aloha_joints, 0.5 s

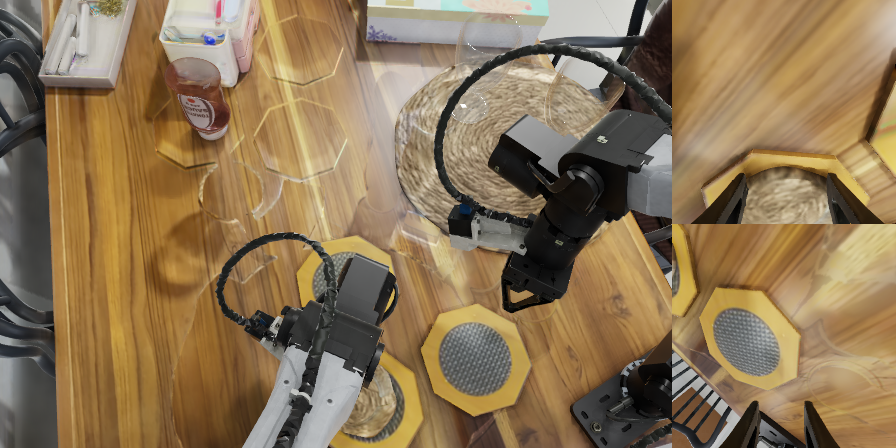R joints 12 83 53 -68 -20 -19, 181 -214 75, -20 30 -93, 46 -81 -36, 33. L joints -53 112 75 -54 -1 -81, 213 31 21, 1 0 -100, 47 -88 0, 58. Camera 138 71 714, 34 -20 -92, -51 -86 0
[-0.928, 1.948, 1.317, -0.936, -0.011, -1.419, 0.62, 0.212, 1.441, 0.921, -1.183, -0.344, -0.332, 0.36]

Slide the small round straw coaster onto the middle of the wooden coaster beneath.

[-0.943, 1.948, 1.321, -0.951, 0.002, -1.436, 0.61, 0.212, 1.441, 0.921, -1.183, -0.344, -0.332, 0.35]
